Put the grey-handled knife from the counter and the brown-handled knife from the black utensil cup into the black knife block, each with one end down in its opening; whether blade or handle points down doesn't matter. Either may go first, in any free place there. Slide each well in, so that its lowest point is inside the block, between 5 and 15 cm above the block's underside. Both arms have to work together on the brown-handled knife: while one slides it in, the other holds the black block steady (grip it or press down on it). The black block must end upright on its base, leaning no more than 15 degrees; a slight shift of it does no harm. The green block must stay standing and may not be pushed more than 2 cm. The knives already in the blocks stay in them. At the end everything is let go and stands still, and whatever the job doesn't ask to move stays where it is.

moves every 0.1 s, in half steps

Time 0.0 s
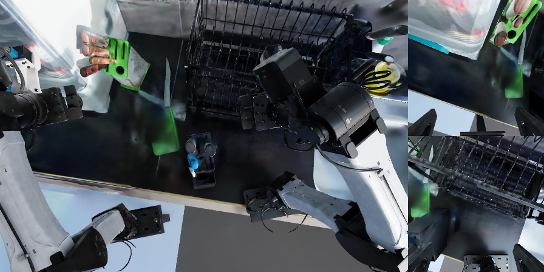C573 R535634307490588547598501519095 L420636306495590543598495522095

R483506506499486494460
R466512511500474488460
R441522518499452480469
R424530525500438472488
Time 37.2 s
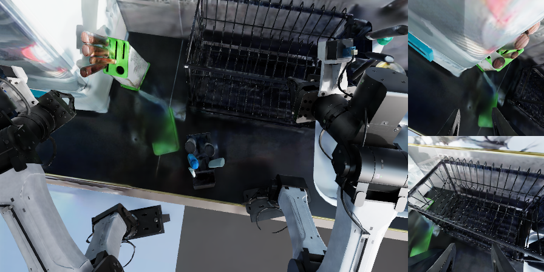C573 R552620317477553581597512520044 L421640310501573569583461540040

R569498542501484510500
R577498525506488511500
R583496512512490512500
R583494484520500513500
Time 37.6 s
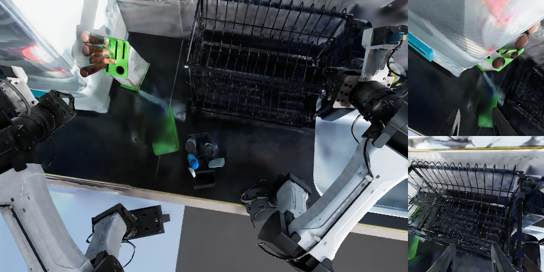C573 R573622322482555582598517510044 L421640310501573569583461540040

R582494463525506512500
R566508433529518512500
R549520414533524513500
R534546408534530513500
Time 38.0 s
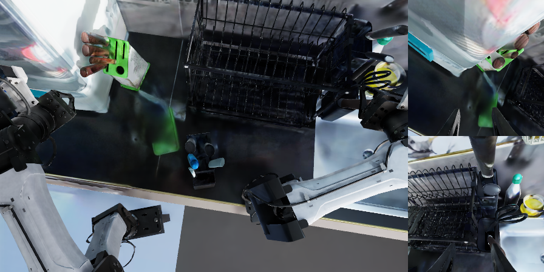C573 R591625312497549587597521491044 L421640310501573569583461540040

R523556412541534510500
R511556451540526506500
R504548484538518499500
R494516511531504492500
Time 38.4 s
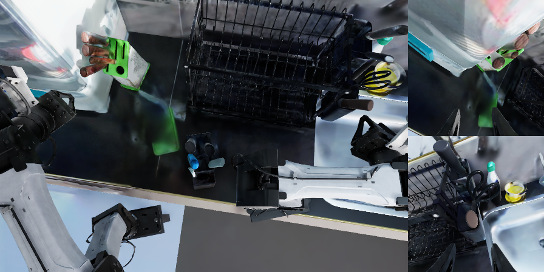C573 R597639300516539590592528472044 L421640310501573569583461540040

R498492512525500492500
R501476508521498495500
R497484508520496501500
R493488507518496505500
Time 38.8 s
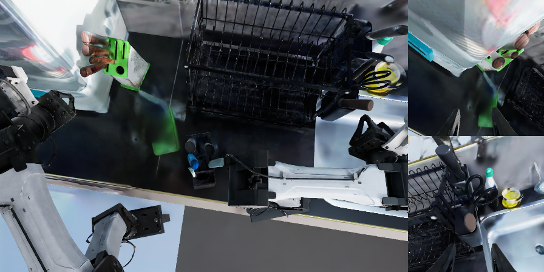C573 R598638300519535592593524471044 L421640310501573569583461540040

R491490507516496504500
R491492507514496504500
R491494505512496504500
R493494503508498501500
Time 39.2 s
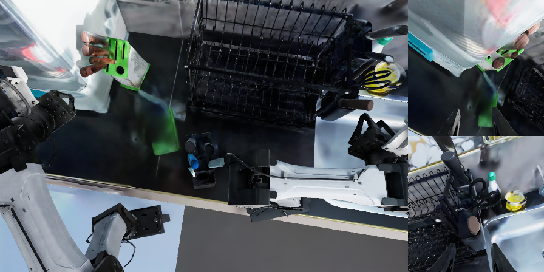C573 R597637301517530594593527474044 L421640310501573569583461540040

R496496501
R496500501
hold
hold
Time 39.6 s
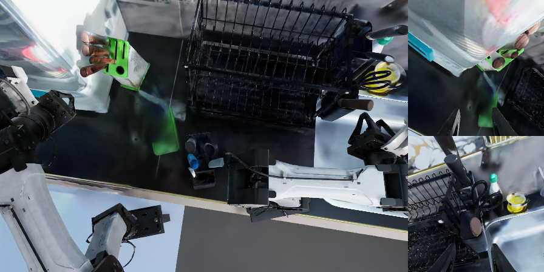C573 R596637301517528594593528475044 L421640310501573569583461540040

hold
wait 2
R504510517
R508520531
R510518528
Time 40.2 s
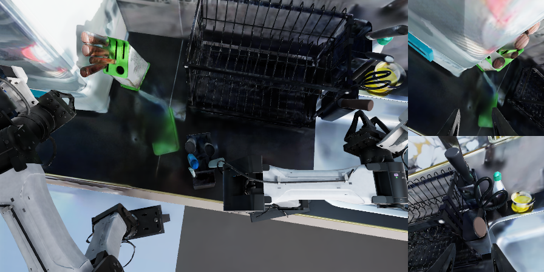C573 R594640304513527595593530478044 L421640310501573569583461540040

R525510526494506497500
R535508523494510497500
R531516527494508497500
R528508516495510495500
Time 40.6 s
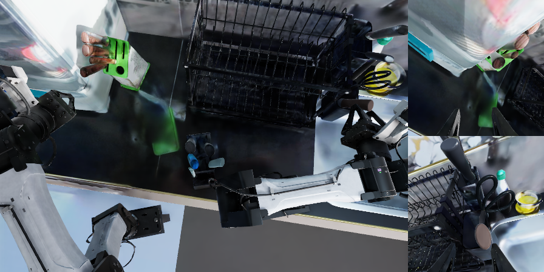C573 R595642308512528595593531479044 L421640310501573569583461540040

R531500512495512493500
R529500512495510493500
R522504515497508493500
R522506515497508493500
